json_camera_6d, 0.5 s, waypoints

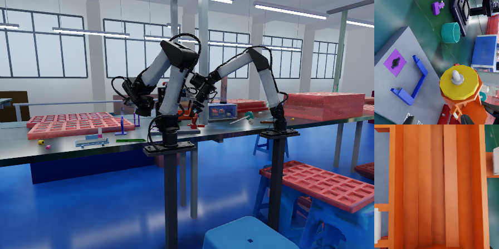R 18 -67 1351, -54 79 28, -15 -42 89, 68. L -193 -67 1223, 18 30 93, 27 -93 25, 36. Camera 288, 0 -98 -18
{"right": {"position": [0.018, -0.067, 1.351], "rotation": [-0.829, -0.437, -0.350, -0.154, -0.422, 0.893], "gripper": 0.068}, "left": {"position": [-0.193, -0.067, 1.223], "rotation": [-0.946, -0.205, 0.252, 0.268, -0.930, 0.251], "gripper": 0.036}}

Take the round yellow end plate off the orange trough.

{"right": {"position": [0.018, -0.067, 1.351], "rotation": [-0.829, -0.436, -0.349, -0.153, -0.423, 0.893], "gripper": 0.028}, "left": {"position": [-0.186, -0.076, 1.238], "rotation": [-0.862, -0.031, 0.506, 0.118, -0.983, 0.140], "gripper": 0.026}}
